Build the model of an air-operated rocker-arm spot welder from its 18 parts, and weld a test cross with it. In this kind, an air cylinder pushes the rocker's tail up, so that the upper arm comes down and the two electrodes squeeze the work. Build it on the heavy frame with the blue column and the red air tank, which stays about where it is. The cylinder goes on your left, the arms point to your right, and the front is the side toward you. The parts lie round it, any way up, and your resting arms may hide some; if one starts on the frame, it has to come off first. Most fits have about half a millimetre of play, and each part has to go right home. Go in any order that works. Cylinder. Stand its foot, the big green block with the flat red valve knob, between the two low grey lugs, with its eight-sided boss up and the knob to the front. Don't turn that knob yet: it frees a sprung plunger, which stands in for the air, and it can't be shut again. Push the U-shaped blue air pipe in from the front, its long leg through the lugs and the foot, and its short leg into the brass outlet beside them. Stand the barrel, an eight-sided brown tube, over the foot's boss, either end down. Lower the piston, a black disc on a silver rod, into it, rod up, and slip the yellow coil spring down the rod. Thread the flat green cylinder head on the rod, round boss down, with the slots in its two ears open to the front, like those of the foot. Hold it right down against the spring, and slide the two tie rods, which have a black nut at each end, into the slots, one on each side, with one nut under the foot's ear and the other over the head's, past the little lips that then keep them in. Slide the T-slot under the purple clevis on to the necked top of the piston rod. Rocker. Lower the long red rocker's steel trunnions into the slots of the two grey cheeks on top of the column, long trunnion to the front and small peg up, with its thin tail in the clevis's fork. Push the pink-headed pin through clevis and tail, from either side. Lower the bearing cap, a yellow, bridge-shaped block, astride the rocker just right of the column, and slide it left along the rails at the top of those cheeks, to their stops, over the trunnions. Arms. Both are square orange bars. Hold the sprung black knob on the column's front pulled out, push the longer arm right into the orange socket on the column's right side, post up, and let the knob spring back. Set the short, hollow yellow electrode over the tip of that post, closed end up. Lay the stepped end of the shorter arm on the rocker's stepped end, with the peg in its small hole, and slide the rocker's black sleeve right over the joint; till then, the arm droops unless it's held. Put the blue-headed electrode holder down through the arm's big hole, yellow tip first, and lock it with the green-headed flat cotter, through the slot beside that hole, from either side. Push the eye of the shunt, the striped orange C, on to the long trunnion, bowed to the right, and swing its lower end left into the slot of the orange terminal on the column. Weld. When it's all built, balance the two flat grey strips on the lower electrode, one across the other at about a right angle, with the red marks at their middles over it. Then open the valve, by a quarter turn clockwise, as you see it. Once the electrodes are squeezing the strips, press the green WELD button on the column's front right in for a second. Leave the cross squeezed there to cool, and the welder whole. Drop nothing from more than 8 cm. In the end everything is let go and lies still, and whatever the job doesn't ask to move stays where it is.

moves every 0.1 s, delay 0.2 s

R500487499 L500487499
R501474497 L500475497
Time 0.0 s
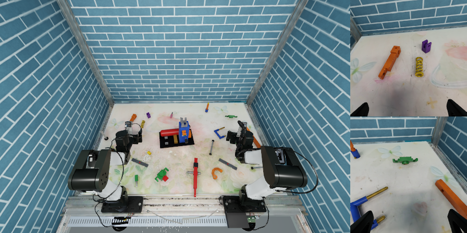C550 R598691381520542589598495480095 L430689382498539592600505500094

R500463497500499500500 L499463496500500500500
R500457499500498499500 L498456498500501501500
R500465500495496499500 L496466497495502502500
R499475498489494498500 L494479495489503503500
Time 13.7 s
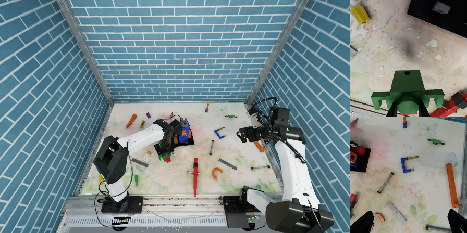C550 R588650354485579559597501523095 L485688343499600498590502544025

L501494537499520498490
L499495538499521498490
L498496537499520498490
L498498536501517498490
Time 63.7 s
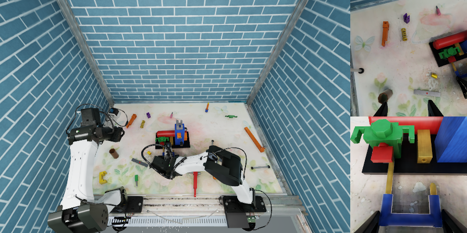C550 R488707347492569572600504507075 L427649353515579560597500477048

R501498492
R501498492
R501497492
R502498493
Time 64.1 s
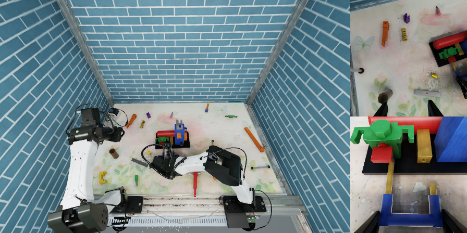C550 R488707347492569572600505506075 L427649353515579560597500477048

R503498495
R504499498
R505499499
R505499499
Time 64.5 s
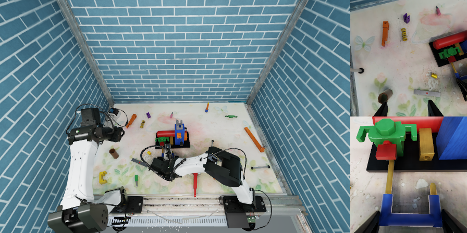C550 R487706345492568573600506506075 L427649353515579560597500477048

R504499499
R502498499
R500497500
R500496500
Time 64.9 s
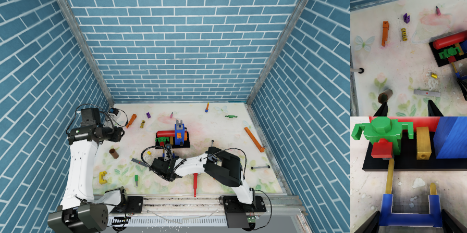C550 R488707345493568573600504506075 L427649353515579560597500477048

R499497500
hold
hold
hold
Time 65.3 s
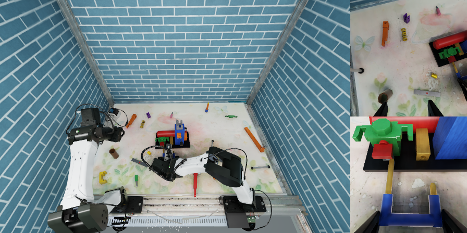C550 R488706345493568573600504506075 L427649353515579560597500477048

hold
L507505505504506498500
L514511510507513496500
L520524509507517494500
L522531506506519492500
L521530504506518492500
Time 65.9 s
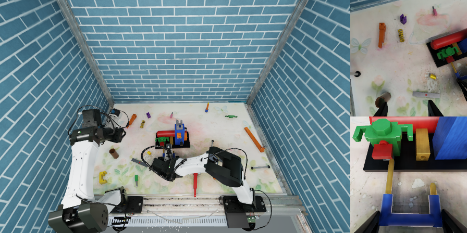C550 R488706345493568573600504506075 L429654354521577559595497469048

L521529500507517491500
L521529497507516491500
L521531494506515490500
L522529491507515490500
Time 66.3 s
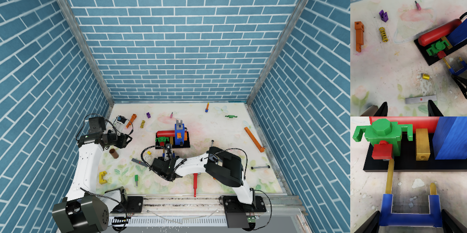C550 R488706345493568573600504506075 L434665353535575556590490457048

L523528489507515489500
L523527487508515489500
L520523485505511490500
L516519485503508491500
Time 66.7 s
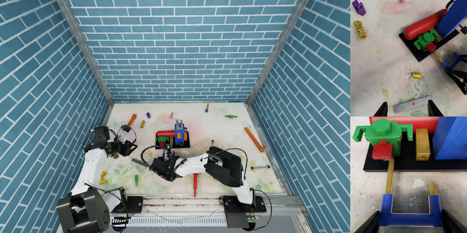C550 R488706345493568573600504506075 L440678349548571551583482447048

L512514486502506493500
L509507491502504495500
L508507491501503495500
L508506491500503495500
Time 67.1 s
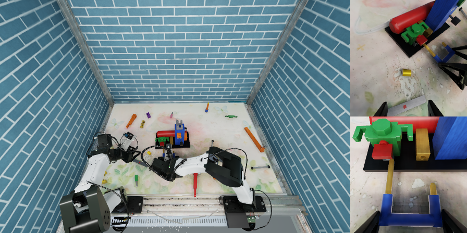C550 R488706345493568573600504506075 L444686344556567548578477442048

L508509489499503495500
L507508490498503495500
L507507491499502495500
L507507491499502495500
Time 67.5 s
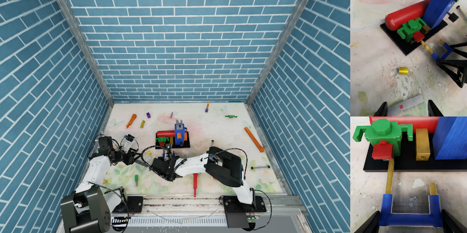C550 R488706345493568573600504506075 L445688343558567547577476441048

L507508490498502495500
L507507490498502495500
L506504493499502496500
L505503494499502496500
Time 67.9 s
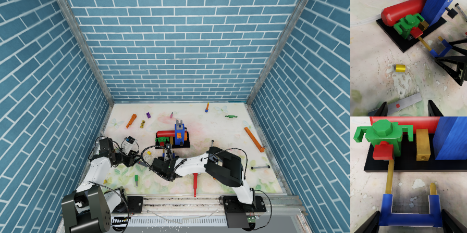C550 R488706345493568573600504506075 L446690341559566546576474441048

L505501495499502496500
L505501495499502496500
L505501495499502496500
L505501495499501496500
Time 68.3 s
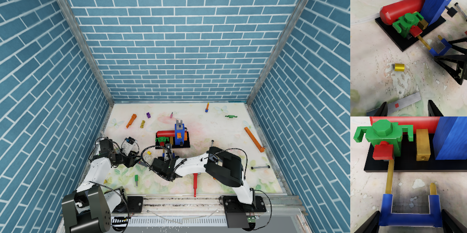C550 R488706345493568573600504506075 L446691340559566546576474440048

L504502495499501496500
L503502496498501497500
L502500498
L502500498
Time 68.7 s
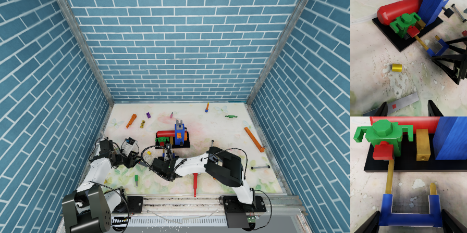C550 R488706345493568573600504506075 L447691340562564545574471440048

hold
hold
hold
hold
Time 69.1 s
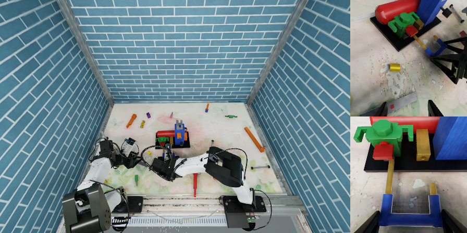C550 R488706345493568573600504506075 L447691339562564544574470440048

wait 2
R499501499 L499499501
R497502499499500500490 L499499502
R496502498498500499490 L499499502
R496504498497500498490 L499499502
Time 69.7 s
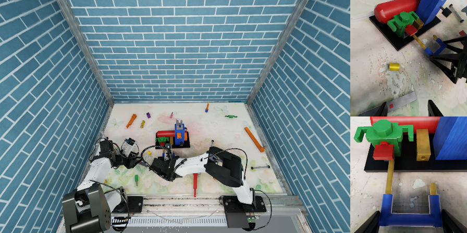C550 R488706345492568573600505506075 L447692339563564544574469440048

R498507497496499497490 L499499501
R499510496495499497490 L499499501
R501510495496499498490 L499499501
R501509496496499498490
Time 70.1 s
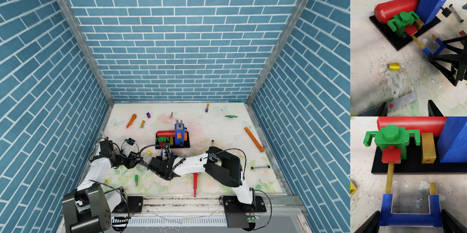C550 R485704345492568573600505506075 L447692339563564544574469440048

R502508496497500498490
R502508497497500498490
R502508497497500499490
R502508497
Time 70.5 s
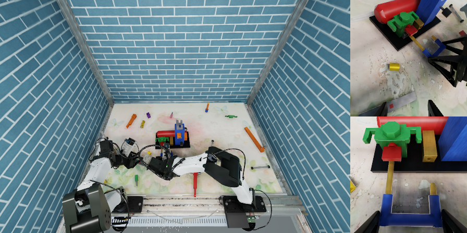C550 R485705345492569572600504507075 L447691339563564544574469440048

R502507497
R502506498
R502504499
R501502499
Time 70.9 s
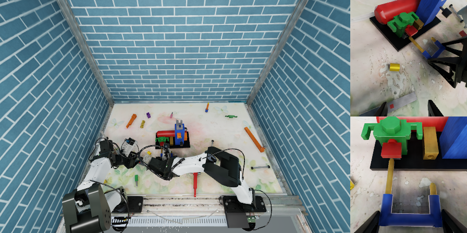C550 R485706344493570571600504507075 L447691339563564544574470440048

hold
R502500503
R502500505
R501500506
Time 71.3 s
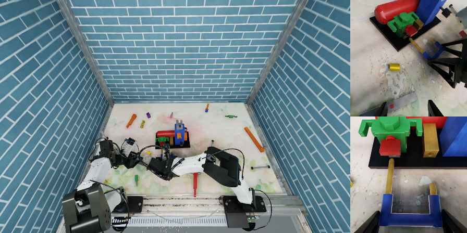C550 R485707344493571570600504507075 L447691339563564544574470440048

R501500507
R500500507
R500499509
R500498508
R499498507
R498497506
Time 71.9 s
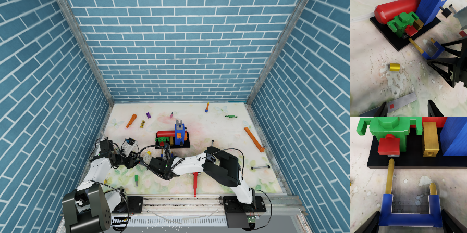C550 R486707345493572570600503506075 L447691339563564544574470440048

R497498505
R498497505
R497497505
R497497505
R497497504
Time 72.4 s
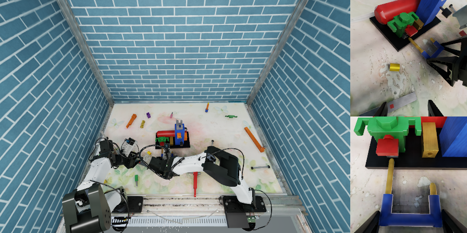C550 R486707345493572569600503507075 L447691339563564544574470440048

R497497503
R498498501
R498499500
hold
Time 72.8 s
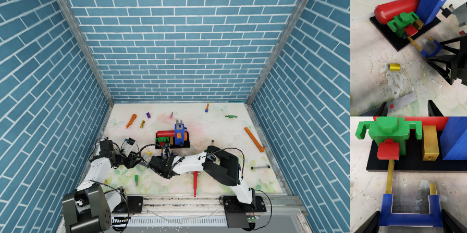C550 R485707346493571570600503507075 L447691339563564544574470440048

R500500501
R500500502
R500500503
R500500504
R500500504
R500500504
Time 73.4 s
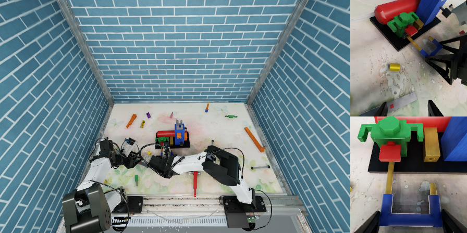C550 R485707347492571570600504507075 L447691339562564544574470440048

R500500504
R499499505
R499499503
R499499502
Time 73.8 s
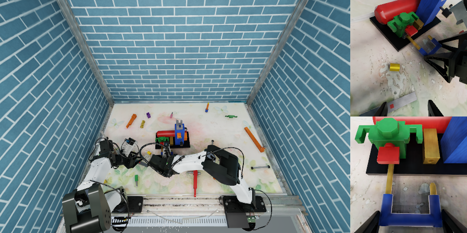C550 R485707348493571570600503507075 L447691339562564544574470440048

R499499502
R498498501
R498499501
R499499501
R499499501
R499498500
R499499500
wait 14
R499499502
R499499503
R499499504
R499499505
R499499507
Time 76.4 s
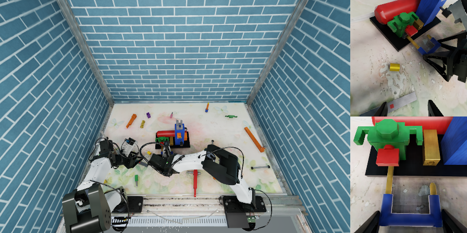C550 R485707348493571570600503507075 L447691339562564544574470440048

R498498509
R498498509
R498499510
R498498511
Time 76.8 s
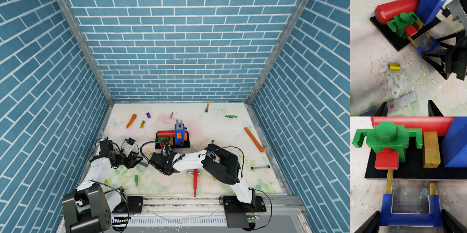C550 R485707350492571570600504507075 L447691339562564544574470440048

R498498510
R498498511
R498498511
R498498512
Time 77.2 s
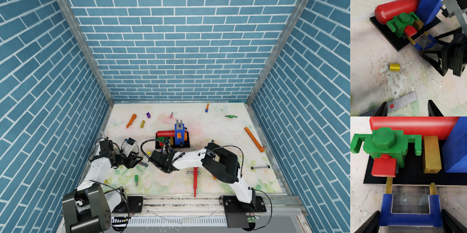C550 R485707352492572569600504507075 L447691339562564544574470440048

R497498514
R497498516
R500500500500500500490
R500500500
